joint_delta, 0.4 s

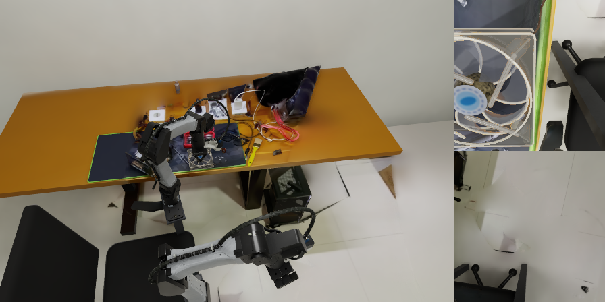R joints -12 78 97 -84 -5 -12, 275 -272 298, 44 0 -90, 1 -100 0, 93. L joints 38 83 58 -66 0 46, 184 373 92, 0 0 -100, -15 -99 0, 34. Camera 24 -494 1152, 21 62 -76, 94 -33 0

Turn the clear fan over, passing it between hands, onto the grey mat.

L490520396634501491497
